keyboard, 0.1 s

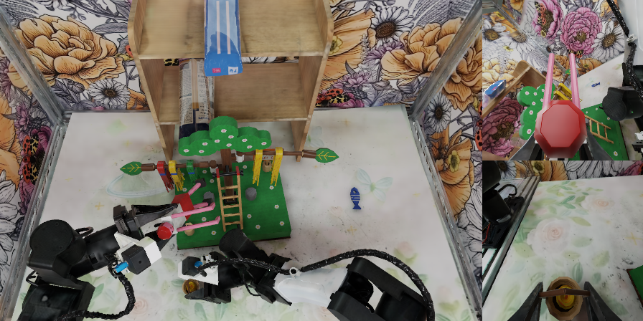R -111 868 198, -86 50 -10, -7 7 99, 47. L -113 592 249, 90 0 44, 31 71 -63, 34. Camera 926, 1 85 53, 100 -1 0

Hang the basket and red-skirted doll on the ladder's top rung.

R> d3 r12 s2 x8 L> x11
